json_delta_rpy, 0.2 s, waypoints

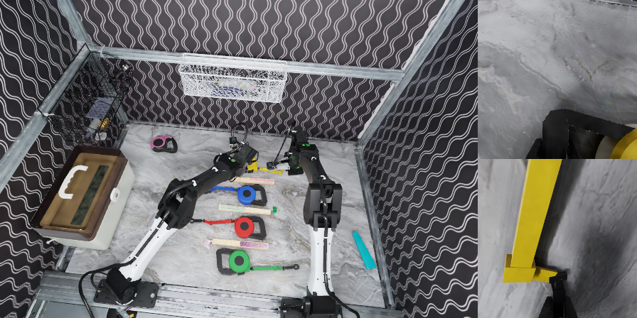R 563 -241 13, 32 7 -95, 92 20 33, 10. L 558 13 25, 66 16 -73, 23 -97 0, 19. Camera -90 -47 995, 57 3 -82, 9 -100 3

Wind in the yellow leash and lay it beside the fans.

{"right": {"position": {"x": -1.4, "y": 1.5, "z": -3.5}, "rotation": {"roll": 0.0, "pitch": 0.5, "yaw": 0.2}, "grip": 0.00}, "left": {"position": {"x": -1.0, "y": 0.0, "z": 2.8}, "rotation": {"roll": 0.0, "pitch": 0.1, "yaw": -0.2}, "grip": 0.00}}
